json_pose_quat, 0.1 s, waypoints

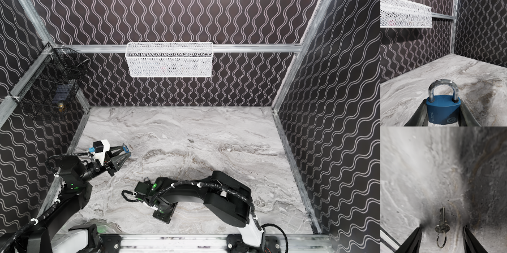R 120 29 17, 0 -2 -100, 93 -36 1, 52. L 290 189 229, 61 -79 -1, -79 -61 2, 37. Camera -121 -66 892, 63 0 -78, 0 -100 0
{"right": {"position": [0.120, 0.029, 0.017], "rotation": [0.007, 0.825, 0.565, -0.006], "gripper": 0.052}, "left": {"position": [0.290, 0.189, 0.229], "rotation": [0.315, 0.642, -0.306, 0.628], "gripper": 0.037}}

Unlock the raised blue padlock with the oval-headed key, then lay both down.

{"right": {"position": [0.121, 0.027, 0.007], "rotation": [0.005, 0.825, 0.565, -0.009]}, "left": {"rotation": [0.314, 0.641, -0.305, 0.631], "gripper": 0.000}}
